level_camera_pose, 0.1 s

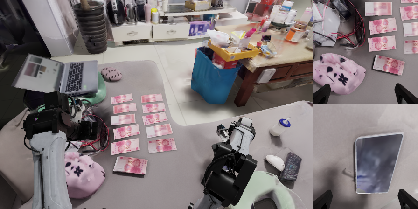R 319 751 385, 4 99 17, 99 -6 15, 94. L -292 532 360, -3 89 45, 100 -1 9, 95. Camera 831, -2 72 70, 100 2 0
R580688346504599517599494515094 L427633340497589545600499509095

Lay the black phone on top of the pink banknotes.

R583690347503599516599495512094
